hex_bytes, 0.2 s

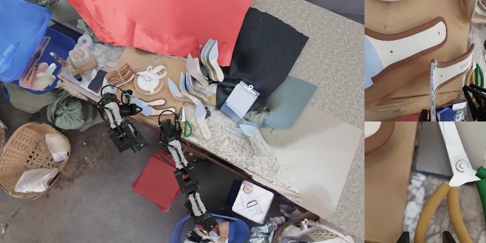R -43 1329 277, 16 85 50, 96 -1 -29, 30. L -254 1248 371, 68 70 22, 73 -66 -16, 2. Camera 1344, 0 97 23, 100 0 0

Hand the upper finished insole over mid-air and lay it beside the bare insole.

8037FD7DD800800800ADF7D98F18A27E4732879FFF
